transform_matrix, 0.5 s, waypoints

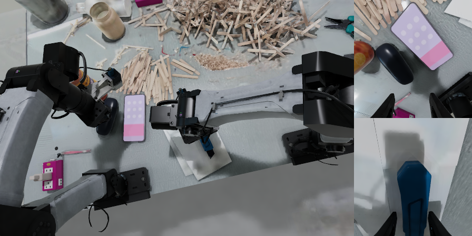R 104 19 31, -1 0 -100, 18 -98 0, 45. L 207 275 133, -1 0 -100, -83 -56 1, 48. Camera -3 3 705, 23 11 -97, -22 -96 -16
right matrix: 0.984 0.177 -0.012 0.104 0.177 -0.984 -0.005 0.019 -0.013 0.003 -1.000 0.031; gripper: 0.045
left matrix: 0.564 -0.826 -0.009 0.207 -0.826 -0.564 0.005 0.275 -0.009 0.005 -1.000 0.133; gripper: 0.048

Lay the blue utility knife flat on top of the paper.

right matrix: 0.984 0.180 -0.012 0.105 0.179 -0.984 -0.011 0.010 -0.014 0.008 -1.000 0.088
left matrix: 0.564 -0.826 -0.011 0.207 -0.826 -0.564 0.005 0.275 -0.010 0.006 -1.000 0.133
